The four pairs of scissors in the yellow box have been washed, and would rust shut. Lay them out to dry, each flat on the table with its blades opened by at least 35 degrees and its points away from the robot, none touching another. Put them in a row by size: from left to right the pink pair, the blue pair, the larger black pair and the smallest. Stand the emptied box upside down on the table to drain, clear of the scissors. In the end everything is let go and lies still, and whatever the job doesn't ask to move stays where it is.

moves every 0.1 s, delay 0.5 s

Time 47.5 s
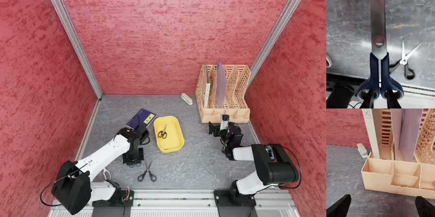C551 R584694382490526596599495511092 L460701316500600493598502519020

L505533521512506497490
L505521522512503497490
L505515520511502497490
L503509516509501498490
L502507511507501498490
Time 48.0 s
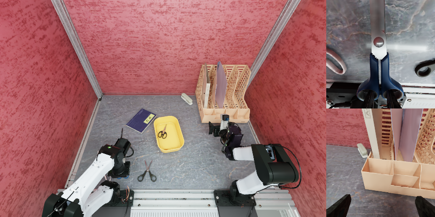C551 R584694382490526596599495511092 L445714305501600494600499506020

L502503512507501498490
L502502511507501498490
L503501510506501498490
L503501510506501498490
L503501510506501498490
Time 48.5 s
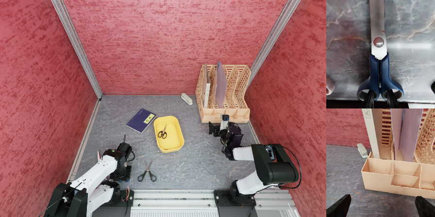C551 R584694382490526596599495511092 L445723305500600492600500503020

L503500510507500498490
L503500509506500498490
L502499507505500498490
L502499508504500498490
L502499507503500499490
L502499505
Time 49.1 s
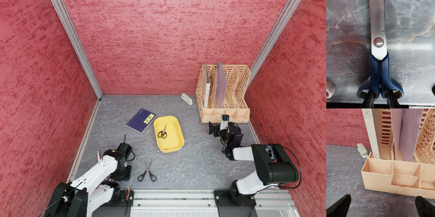C551 R584694382490526596599495511092 L445724305500600494600500502020

L501499502
hold
hold
hold
hold
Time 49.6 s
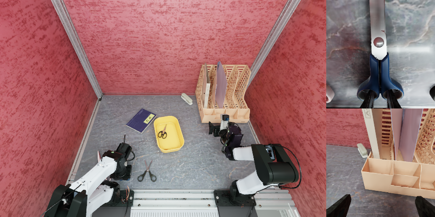C551 R584694382490526596599495511092 L446724307501600498600499501020

hold
hold
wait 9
L499500498500500500540
L499500498500500500540
L500500498500500500540
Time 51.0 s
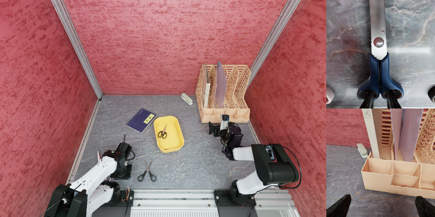C551 R584694382490526596599495511092 L446723308502600499600498502020

L499501497499500500533
L499501497499500500528
L499501498499500500513
L500501498
L500501498
L500501498
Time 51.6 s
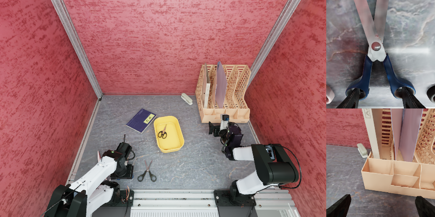C551 R584694382490526596599495511092 L446723308502600499600498502070

L500501498499501500493
L500501498499501500492
L500501498499500500495
hold
hold
hold
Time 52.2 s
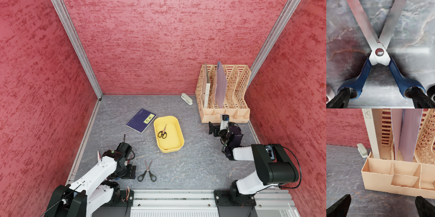C551 R584694382490526596599495511092 L446723308502600499600498502089

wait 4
L499492499
L499483499
L500461501502502500494
L501441505505504500494
L512436518506507500488
L521443525504509502491
L533465539502509503487
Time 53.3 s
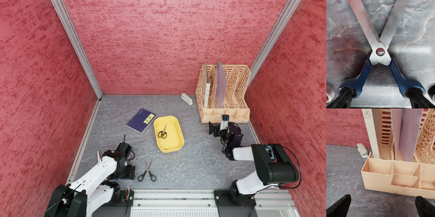C551 R584694382490526596599495511092 L446723307501600497600499502083

L540483552502506503492
L545492563505504502488
L550492572510504500492
L554488577513504499488
L555489578513505498492
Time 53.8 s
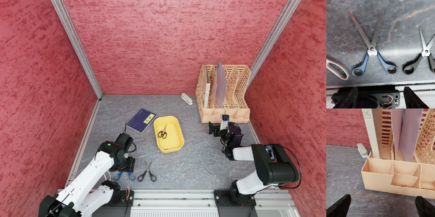C551 R584694382490526596599495511092 L451703314503600504600497493067

L555490577512505499488
L553491575511506499492
L553491573510507500489
L552491571510508500492
L546500562508507501491
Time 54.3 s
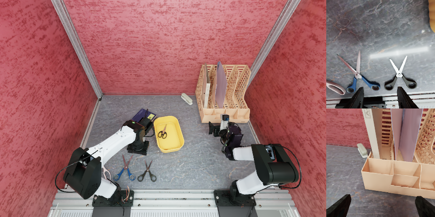C551 R584694382490526596599495511092 L469701335499600502599501483048

L538509552506507502494
L522516531504505503500
L511517516503503502500
L504509507503502501500
L504503507504501500500
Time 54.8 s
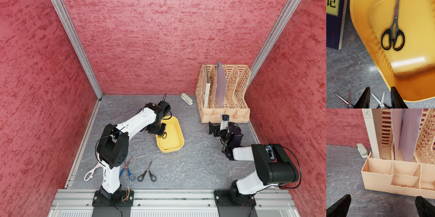C551 R584694382490526596599495511092 L491700365502599512597501476031

L504501507504501500500
L503500507504501500500
L503501506503501500500
L503500506503501500500
L503500505
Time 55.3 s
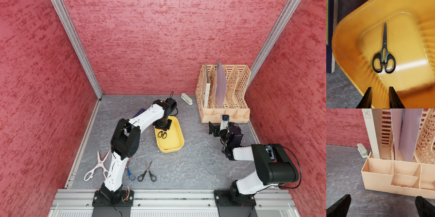C551 R584694382490526596599495511092 L498705373500599513596503472027

L502500504
L502501502
hold
hold
hold
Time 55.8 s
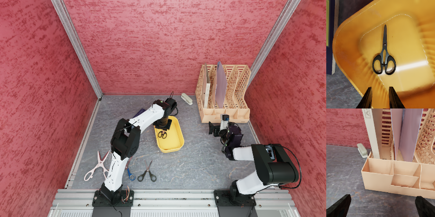C551 R584694382490526596599495511092 L498705374500599515596504472027

hold
L500512499497501501500
L501523498495502501500
L501534498493502502500
L501539497492501502500
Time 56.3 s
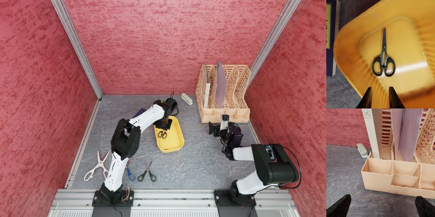C551 R584694382490526596599495511092 L499705375500599516596504472027

L501533497493501501500
L501526497494500501500
L501516498496500500500
L501509499497500499500
L501505500
L502503500498499499500
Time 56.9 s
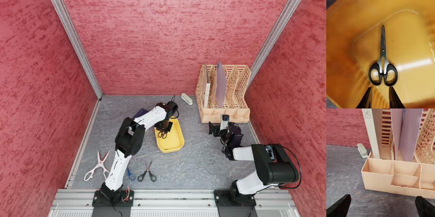C551 R584694382490526596599495511092 L499715375497599511595506470027

L501504500
L501505499
L501504500
L502502500498499499500
L501502500
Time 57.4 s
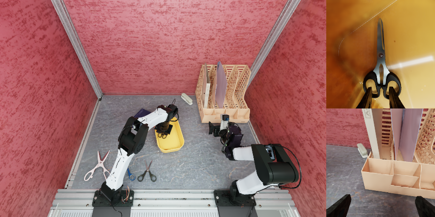C551 R584694382490526596599495511092 L499722374495600507595507469027

hold
hold
hold
L501500500499499499473
L501500500499499499473
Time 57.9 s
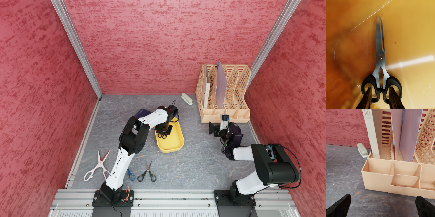C551 R584694382490526596599495511092 L499724374494600506595507469027

L501500499499499499480
L500500499499499499480
L500500499499500499480
hold
hold
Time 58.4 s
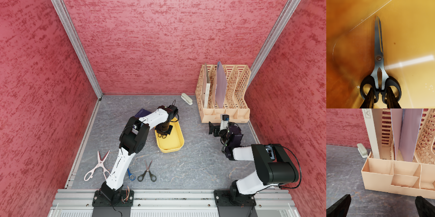C551 R584694382490526596599495511092 L499724374495600505595507468020

hold
hold
L500496499
L499492499
L499479499
L498466500501500501490
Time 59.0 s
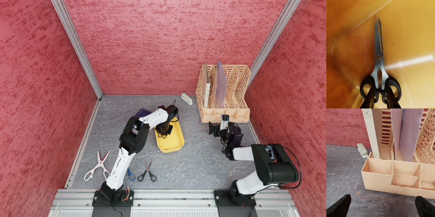C551 R584694382490526596599495511092 L499724374495600505595506468020

L498448502504500502490
L498435502505500503490
L497431489506498503490
L497430477506496504490
L499451449504493503490
L504466434504490500490
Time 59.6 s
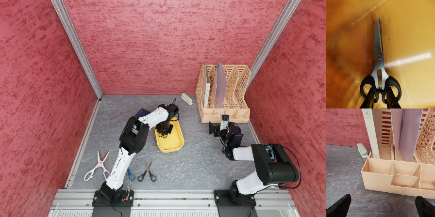C551 R584694382490526596599495511092 L500720373496600503595504468020

L505480424505488498490
L510487428506485496490
L514490434507484493490
L515492435507482492490
L515494434507482491490
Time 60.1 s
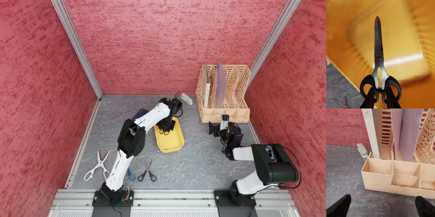C551 R584694382490526596599495511092 L502703365494600504595507471020

L515493433507481491490
L524502442507482486490
L533510451507482482490
L527527474507485485490
L520538492506488488490
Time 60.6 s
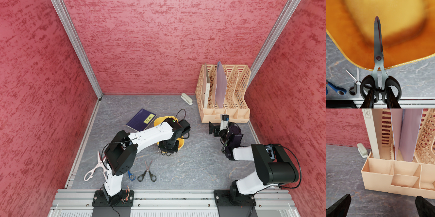C551 R584694382490526596599495511092 L504703333493600502598508482020

L509537503505492492490
L503534506504494496490
L500525506503497498490
L499518505503498499490
L496511504502498501490
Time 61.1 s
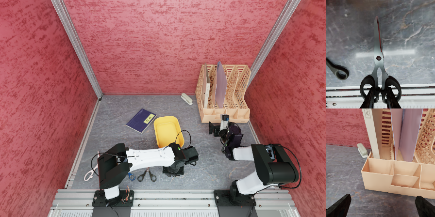C551 R584694382490526596599495511092 L511710309501600506600499495020

L493508503502498502490
L493505503502498502490
L494502503
L495501504
L495501504
